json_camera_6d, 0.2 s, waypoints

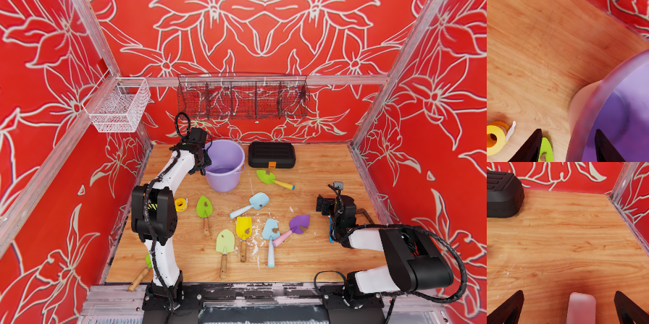R 375 152 932, 15 -39 91, 99 2 -16, 92. L -194 13 949, -13 19 97, 87 -46 20, 51. Camera 894, 0 -64 -77
{"right": {"position": [0.375, 0.152, 0.932], "rotation": [-0.047, -0.922, -0.384, 0.987, 0.016, -0.160], "gripper": 0.092}, "left": {"position": [-0.194, 0.013, 0.949], "rotation": [-0.481, -0.870, 0.104, 0.867, -0.456, 0.201], "gripper": 0.051}}

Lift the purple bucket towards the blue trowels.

{"right": {"position": [0.375, 0.152, 0.932], "rotation": [-0.047, -0.922, -0.384, 0.987, 0.016, -0.159], "gripper": 0.092}, "left": {"position": [-0.194, 0.010, 0.951], "rotation": [-0.485, -0.871, 0.078, 0.866, -0.467, 0.180], "gripper": 0.011}}
